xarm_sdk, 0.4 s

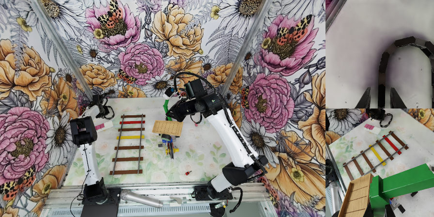R 293 -64 368, 28 68 -68, 83 -53 -19, 14. L 571 446 18, 43 23 -87, 48 -88 1, 26. Camera -98 -26 885, 63 -1 -77, -3 -100 0
right.set_servo_cartesian([292.8, -64.0, 367.8, -163.9, -45.3, 45.9])
right.set_gripper_position(126)
left.set_servo_cartesian([570.8, 446.1, 17.6, 179.6, -29.2, 28.9])
left.set_gripper_position(237)

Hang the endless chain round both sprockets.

right.set_servo_cartesian([292.6, -64.0, 367.8, -163.9, -45.3, 45.8])
right.set_gripper_position(0)
left.set_servo_cartesian([576.0, 445.9, 19.7, 179.1, -30.3, 28.1])
left.set_gripper_position(170)
